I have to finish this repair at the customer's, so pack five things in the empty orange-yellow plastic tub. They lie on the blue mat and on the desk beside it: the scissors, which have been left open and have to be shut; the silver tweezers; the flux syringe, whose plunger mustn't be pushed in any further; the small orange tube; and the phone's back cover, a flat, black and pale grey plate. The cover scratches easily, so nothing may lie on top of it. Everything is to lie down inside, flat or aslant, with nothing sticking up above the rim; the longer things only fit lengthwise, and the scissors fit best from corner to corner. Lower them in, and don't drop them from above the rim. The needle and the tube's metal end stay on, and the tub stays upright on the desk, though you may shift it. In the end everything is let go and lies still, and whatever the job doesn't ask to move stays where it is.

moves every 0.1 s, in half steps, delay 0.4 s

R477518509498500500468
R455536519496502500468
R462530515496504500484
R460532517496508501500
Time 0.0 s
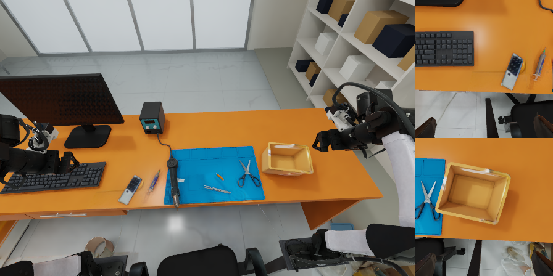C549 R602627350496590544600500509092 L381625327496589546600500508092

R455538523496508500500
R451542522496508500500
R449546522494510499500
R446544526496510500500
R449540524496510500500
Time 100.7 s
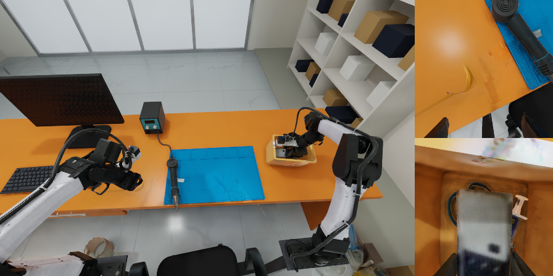C549 R596690388463592513506488599050 L424664336517591538591500458068

R500496504
R500498504
hold
hold
hold
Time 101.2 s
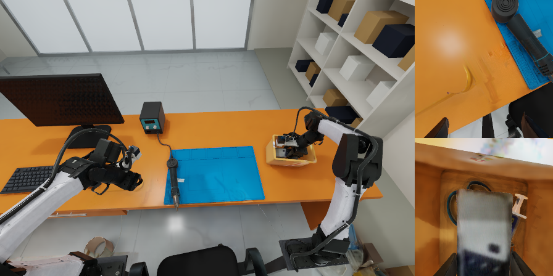C549 R596690388464592514506488599050 L424664336517591538591500458068

hold
R500500500500500502514
R500500500500500502510
R500498500502500500508
hold
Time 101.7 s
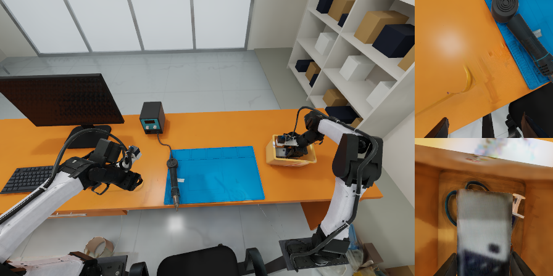C549 R596690388464592514506487599050 L424664336517591538591500458068

hold
hold
R501470506506500501500
R502440514512500501500
R504398513510500501500
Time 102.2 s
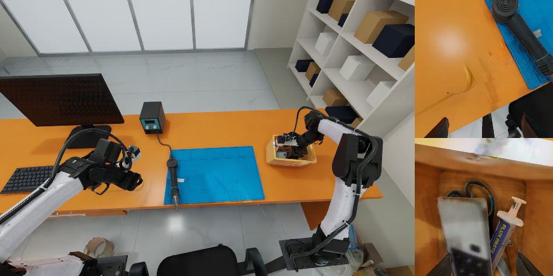C549 R596690388464592514506488599059 L424664336517591538591500458068

R507364509510500501500
R521348509514500502500
R533348508518500504500
R550372504521498509500
R568396502523498513500
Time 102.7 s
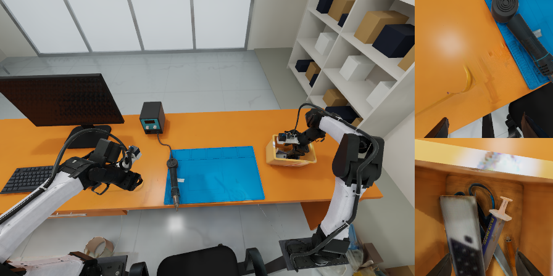C549 R596682387463593510506492599059 L424664336517591538591500458068

R550436500517496510500
R526464505515496508500
R505488505507494505532
R502494502505496505532
R502494502504498502517
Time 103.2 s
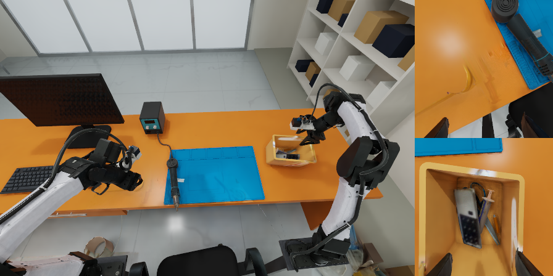C549 R605659387460590517508485599059 L424664336517591538591500458068

R502496502
R502496502
R504496502
R504498502
R504500500
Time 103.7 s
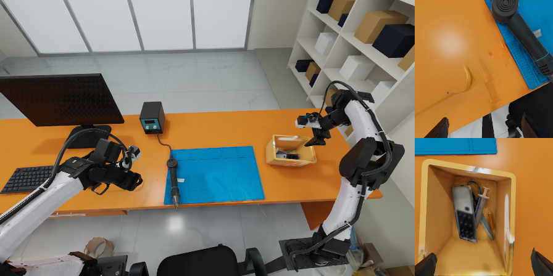C549 R605658387458589518506483598091 L424664336517591538591500458068

R504502500
R504502499
hold
hold
hold
hold
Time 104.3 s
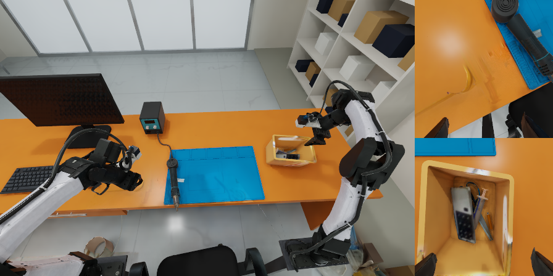C549 R605657388457588518505482598091 L424664336517591538591500458068

hold
hold
hold
hold
hold
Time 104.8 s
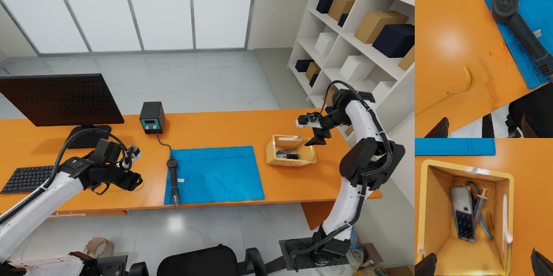C549 R605657388457588519505482598091 L424664336517591538591500458068

hold
hold
hold
hold
hold
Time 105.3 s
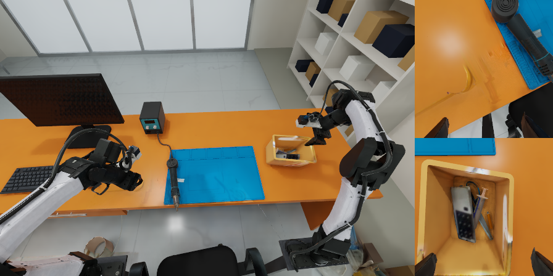C549 R605657388457588519505482598091 L424664336517591538591500458068

done
